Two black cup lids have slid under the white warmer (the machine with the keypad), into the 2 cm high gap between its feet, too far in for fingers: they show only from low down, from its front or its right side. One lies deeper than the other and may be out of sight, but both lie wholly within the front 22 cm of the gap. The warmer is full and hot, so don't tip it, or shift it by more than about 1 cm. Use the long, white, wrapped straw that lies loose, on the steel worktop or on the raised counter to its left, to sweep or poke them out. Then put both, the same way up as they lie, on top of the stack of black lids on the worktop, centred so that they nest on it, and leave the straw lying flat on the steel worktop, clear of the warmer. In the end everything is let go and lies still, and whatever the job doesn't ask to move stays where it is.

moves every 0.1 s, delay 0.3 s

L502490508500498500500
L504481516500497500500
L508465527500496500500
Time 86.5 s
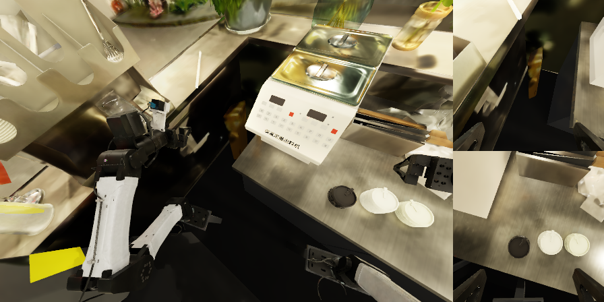C561 R604608278516588545595499469095 L437608332526555579595502468095

L510452534501494499500
L510451541502491499500
L509458545500489498500
L506473544500486498480
L503484543499485498480
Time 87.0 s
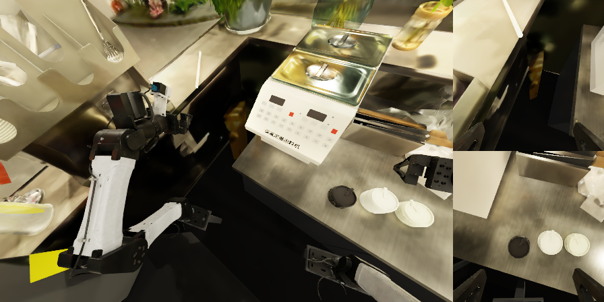C561 R604608278516588545595499469095 L441599342524557578595503469095

L501492538499485499489
L501493539499485498484
L501493541501485498484
L502494539501485498492
L503496537500487499485
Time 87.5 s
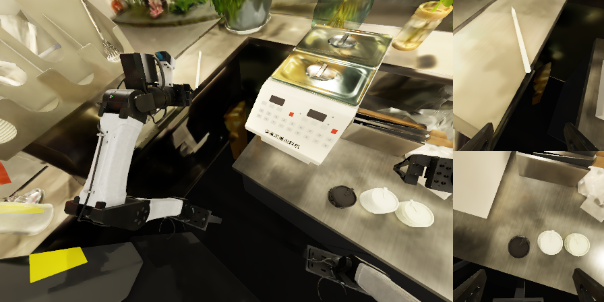C561 R604608278516588545595499469095 L445591361513559580598502482072

L504495533501490499485
L503495527501492499492
L503497521500493499500
L503497517500494499500
L503497514500495499492
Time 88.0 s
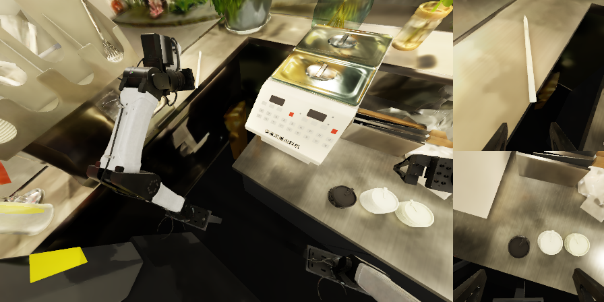C561 R604608278516588545595499469095 L447591377503560580600502495046

L503499511500496499492
L503499509500497499500
L503499509
L504498509
L504498510500498500500
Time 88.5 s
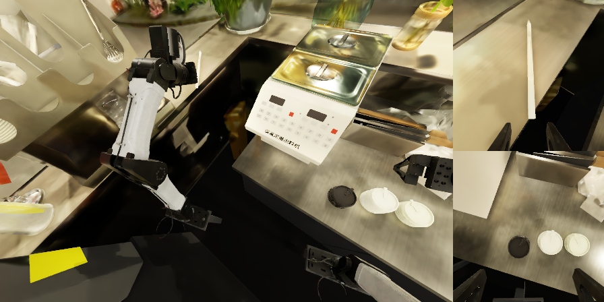C561 R604608278516588545595499469095 L448591383499560580600502500039

L503499508
L502500505
L501500502
L501499501
L501498502
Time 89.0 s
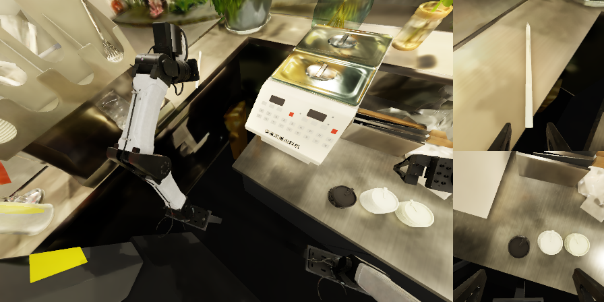C561 R604608278516588545595499469095 L449591386499560580600502500039

L501498502
L501498502
hold
hold
hold
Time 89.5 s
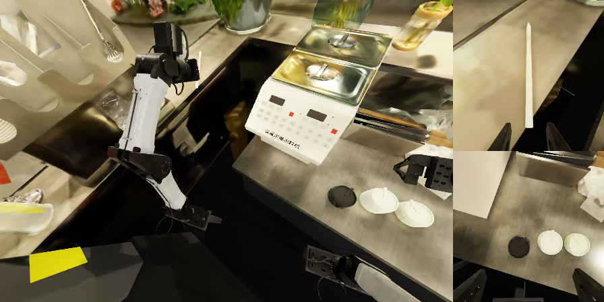C561 R604608278516588545595499469095 L449591386498560580600502501039

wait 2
L500510505500500500493
L501520510501500500493
L501530514501500500491
L499525514503500500494
L498505510507500498500
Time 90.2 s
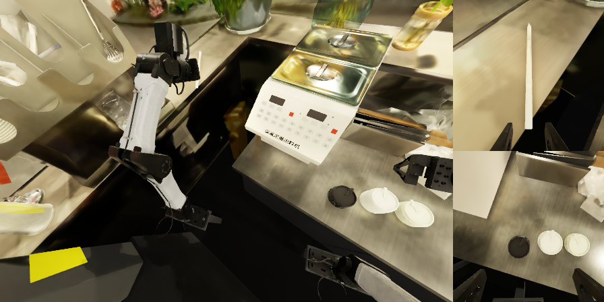C561 R604608278516588545595499469095 L450593387497561579600502502034

L498493508509501498500
L498491505509501498500
L498488502508501498500
L497490500507501498500
L497494499505500499500
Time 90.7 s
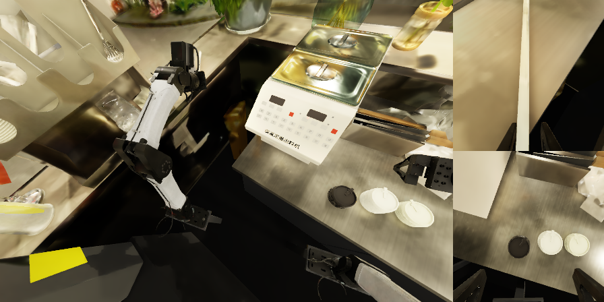C561 R604608278516588545595499469095 L451608391497564577600503502027

L496496497504500499500
L496499497503501499500
L496502496
L496505496
L496507496
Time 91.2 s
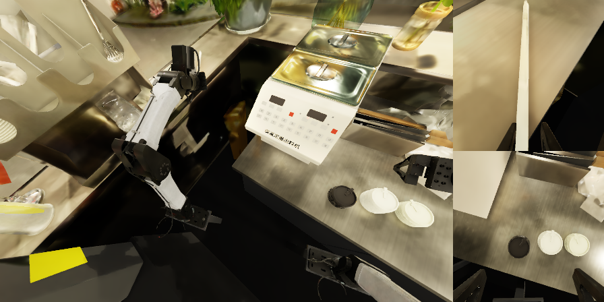C561 R604608278516588545595499469095 L451608393497560580600502502027

L496507496
L496507496
L496507495
L496507495
L496507495
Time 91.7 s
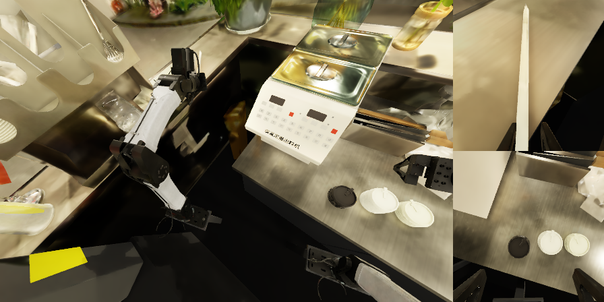C561 R604608278516588545595499469095 L451608393498558582600501502027

L496507495497500501500
L496507495497500501500
L497507496497500502500
L498507497497500501500
L498507498497499501500
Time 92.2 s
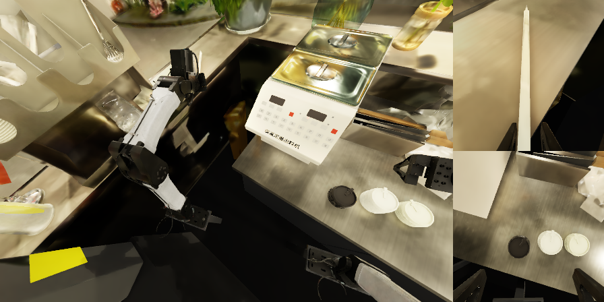C561 R604608278516588545595499469095 L451608393499557582600500501027

L499506498497499501500
L499506498497499501500
L499505498
L499504499
L499504499
L499504499
L500504500
L500504500
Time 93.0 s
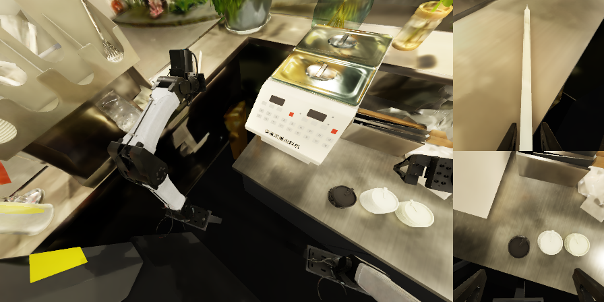C561 R604608278516588545595499469095 L450608392499557582600501501027

L500504501
L500504501
L500504501
L500504501
L500504501
L500502501
L500500501
L500499501499500500473
L500499501500500500473
L505499501500502499490
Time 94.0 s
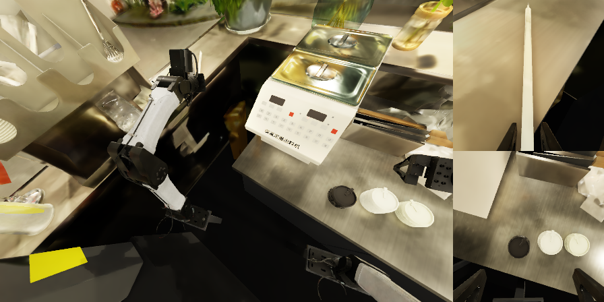C561 R604608278516588545595499469095 L450608392498558582600501501027

L506499501501503498490
L506499501501502498490
L506491502503502499490
L505483502505502500490
L505474502507503500490
L505465502509503500490
L509459498511506499490
L513452496514509498490
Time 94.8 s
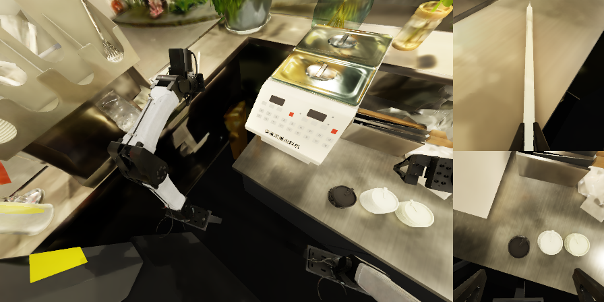C561 R604608278516588545595499469095 L449608391495559581600503503011

L519452488515513497490
L525451479515517497490
L531451468515521496490
L535450463516524495490
L531451469517521495490
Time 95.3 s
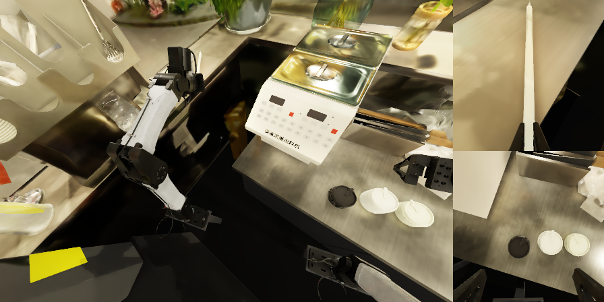C561 R604608278516588545595499469095 L449607389498560580600505499011

L529453468518520494490
L528455468518519494490
L524455473518516494490
L522459471517515494490
L519464469517513494490
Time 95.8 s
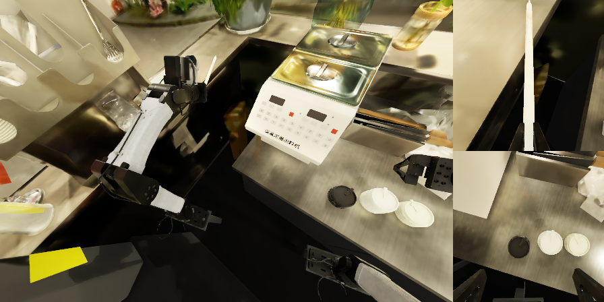C561 R604608278516588545595499469095 L458607375516562577598502478011

L516466470517511494490
L514471469517509494490
L510472472518506494490
L508474472518505494490
L507473474518503493490
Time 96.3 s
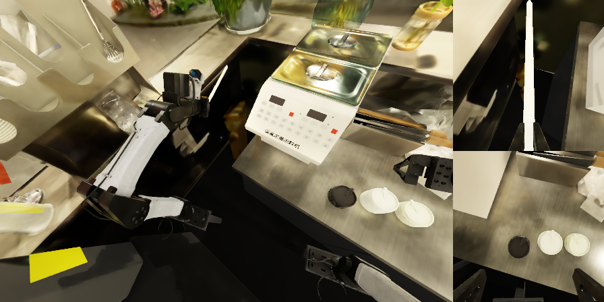C561 R604608278516588545595499469095 L462611360527563573594500465010

L506473477519502492490
L505476478518501492491
L505478478517500492490
L505478478517500491490
L505479479517500491490
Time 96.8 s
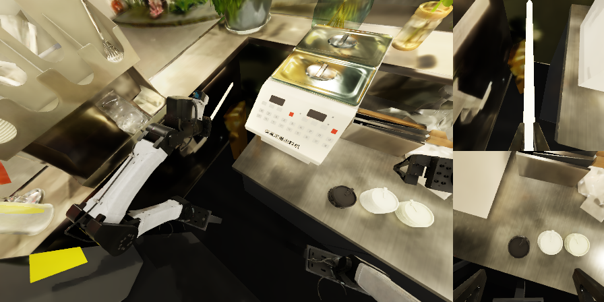C561 R604608278516588545595499469095 L463621344530565570592501460010

L504481480517499490491
L504482480516498490490
L504482482516497490490
L505483482516495489490
L505486480515494488491
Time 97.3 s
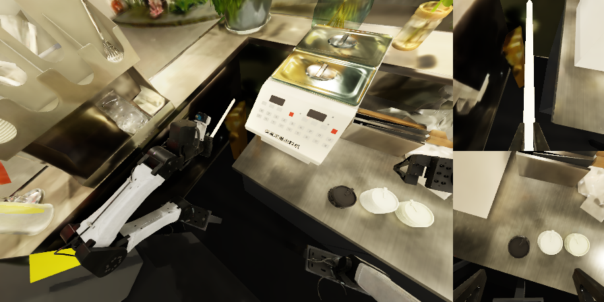C561 R604608278516588545595499469095 L463630329530566569590503457010

L505487483514493488490
L510486484512493487490
L516486484511494486490
L522488481511496485491
L516484490510495485490
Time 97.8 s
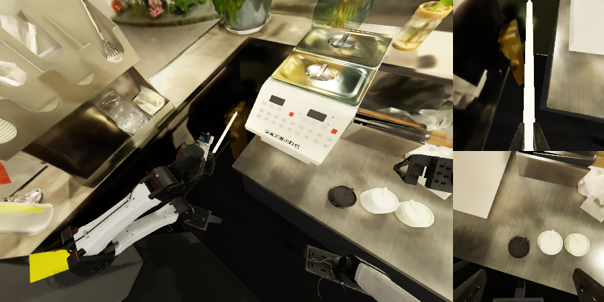C561 R604608278516588545595499469095 L464638316530564571590506457010

L518482491509494484490
L524482491508494483490
L533489482506497484491
L528489487505496485490
L529487489505493482491
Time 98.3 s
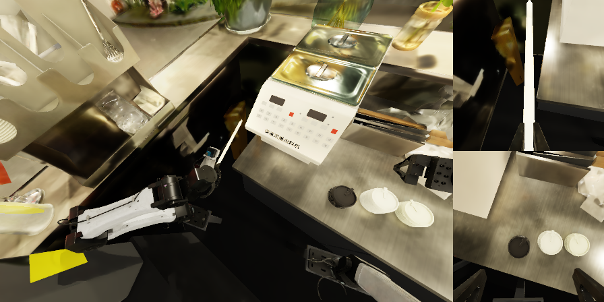C561 R604608278516588545595499469095 L469644306531562572589508455010

L533486487504492481490
L539488483503493480490
L534482488503494479490
L537480488502493478490
L543478485501494476490
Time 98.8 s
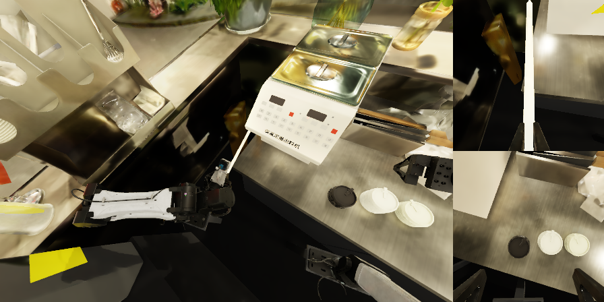C561 R604608278516588545595499469095 L478651297530562573588512453010

L550484478501496478491
L542483483500496479490
L540483483500497480490
L540482483500498481491
L541486481500499484490
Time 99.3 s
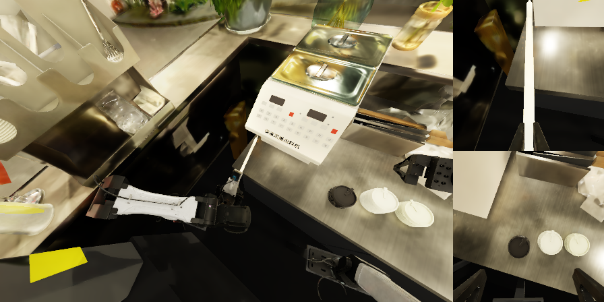C561 R604608278516588545595499469095 L486657290528561574589513455010

L538487483500500485490
L535485486500499484490
L532483488500500484490
L530482489500500485490
L529481490499500485490
